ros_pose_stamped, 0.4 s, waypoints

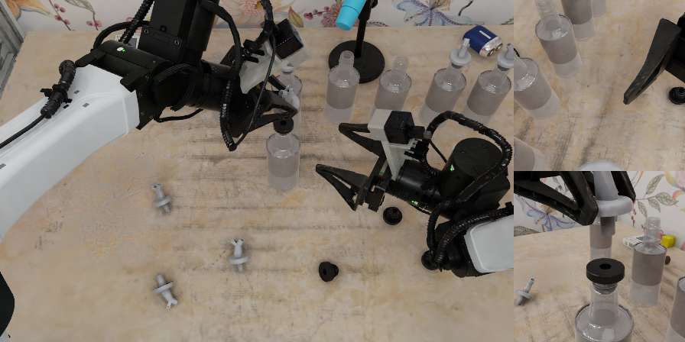R 371 -77 147, 46 89 0, 89 -46 1, 74. L 406 -4 210, 27 -77 -58, -95 -29 -6, 31. Camera -8 0 705, 52 5 -85, 3 -100 -4
right_pose: {position: {x: 0.3709, y: -0.0771, z: 0.1466}, orientation: {x: -0.604, y: -0.369, z: -0.605, w: 0.364}}
right_gripper: {position: 0.0740}
left_pose: {position: {x: 0.4060, y: -0.0040, z: 0.2097}, orientation: {x: 0.706, y: -0.541, z: 0.383, w: 0.249}}
left_gripper: {position: 0.0312}

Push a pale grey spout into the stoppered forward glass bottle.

right_pose: {position: {x: 0.3709, y: -0.0771, z: 0.1464}, orientation: {x: -0.604, y: -0.369, z: -0.605, w: 0.364}}
right_gripper: {position: 0.0753}
left_pose: {position: {x: 0.4105, y: -0.0029, z: 0.2073}, orientation: {x: 0.694, y: -0.549, z: 0.391, w: 0.253}}
left_gripper: {position: 0.0124}
